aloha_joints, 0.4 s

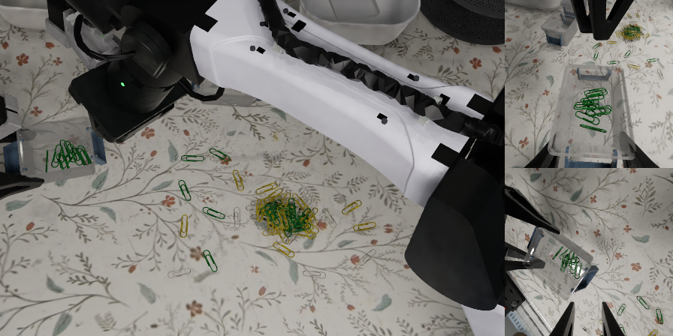R joints 53 125 116 -60 -15 12, 274 122 125, 0 42 -91, 68 -66 -31, 25. L joints 12 86 41 -43 55 85, 251 219 76, 20 -79 -58, -97 -26 1, 56. Camera 3 3 704, 36 -5 -93, -1 -100 5
[0.207, 1.496, 0.724, -0.744, 0.953, 1.485, 0.60, 0.924, 2.189, 2.026, -1.055, -0.257, 0.214, 0.27]

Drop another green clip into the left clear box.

[0.207, 1.496, 0.724, -0.744, 0.953, 1.485, 0.15, 0.841, 2.152, 1.838, -1.173, -0.003, -0.210, 0.28]
